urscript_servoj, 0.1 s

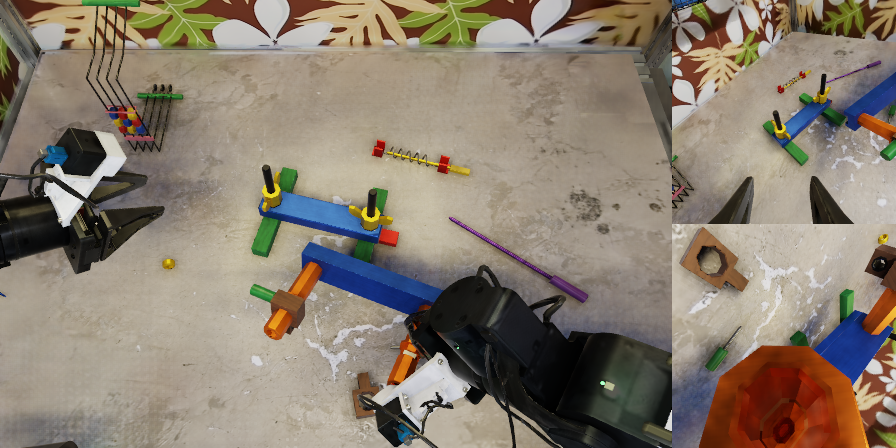R joints 56 57 37 -32 11 -86, 177 -94 132, 49 39 -78, 49 62 61, 22. L joints 8 63 47 -29 52 47, 293 213 225, 53 -73 -44, -84 -53 -13, 40. Camera -6 -5 720, 48 1 -88, 1 -100 -1
servoj([0.9770, 0.9878, 0.6399, -0.5518, 0.1923, -1.5050]) # right
rq_move(195) # right
servoj([0.1417, 1.1014, 0.8119, -0.5037, 0.9129, 0.8222]) # left
rq_move(146) # left

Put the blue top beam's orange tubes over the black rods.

servoj([1.0421, 0.9083, 0.6846, -0.5569, 0.4405, -1.6424]) # right
rq_move(255) # right
servoj([0.0230, 1.1980, 0.9547, -0.6598, 0.9324, 1.0017]) # left
